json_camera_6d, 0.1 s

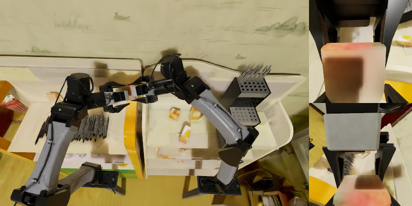R -86 -41 632, -95 16 28, -19 -98 -8, 53. L -122 -32 660, 76 -19 62, 17 98 8, 72. Camera 910, 2 -54 -84
{"right": {"position": [-0.086, -0.041, 0.632], "rotation": [-0.261, 0.132, -0.956, -0.193, -0.978, -0.083], "gripper": 0.053}, "left": {"position": [-0.122, -0.032, 0.660], "rotation": [0.627, -0.046, -0.777, 0.174, 0.981, 0.082], "gripper": 0.072}}

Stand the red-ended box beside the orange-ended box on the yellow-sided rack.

{"right": {"position": [-0.086, -0.041, 0.632], "rotation": [-0.261, 0.134, -0.956, -0.194, -0.977, -0.084], "gripper": 0.013}, "left": {"position": [-0.122, -0.038, 0.668], "rotation": [0.626, -0.058, -0.778, 0.202, 0.975, 0.090], "gripper": 0.030}}
